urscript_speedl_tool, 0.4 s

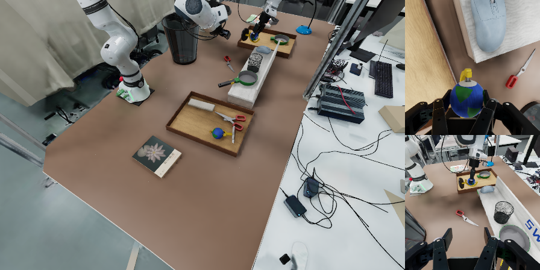R 108 529 1054, 42 65 63, 80 6 -59, 63. L 399 746 1461, -37 92 -11, -61 -33 -72, 63. Camera 866, -1 82 57, 100 1 0

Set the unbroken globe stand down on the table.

speedl(in_tool([0.083, -0.039, 0.108, 0.01, -0.63, -0.18]), a=5) # right
rq_move(75) # right
speedl(in_tool([-0.008, 0.140, -0.007, -0.21, 0.17, 0.60]), a=5) # left
rq_move(188) # left
